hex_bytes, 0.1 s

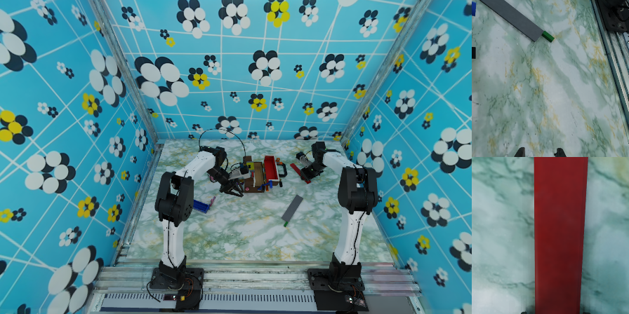R 366 869 589, -13 97 22, 86 0 50, 35. L 15 745 422, 71 61 -35, -14 -37 -92, 21. Camera 883, -1 77 64, 100 1 0

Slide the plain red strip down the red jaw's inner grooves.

800800800800800800BB3800800800800800800C35
